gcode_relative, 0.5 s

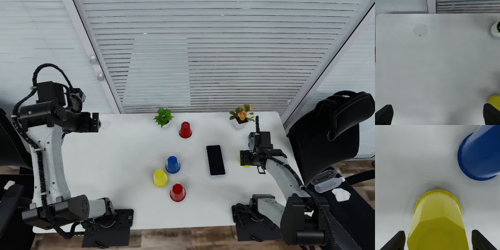R 234 -318 55, 39 -2 -92, -3 -100 0, 72. L 273 353 309, 48 -1 -88, -1 -100 1, 94. Camera -151 8 926, 56 -4 -83, -4 -100 2

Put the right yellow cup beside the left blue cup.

T1 G91 G1 X-0.1 Y-0.1 Z-1.6 A0.1 B0.0 C0.4 S61.6
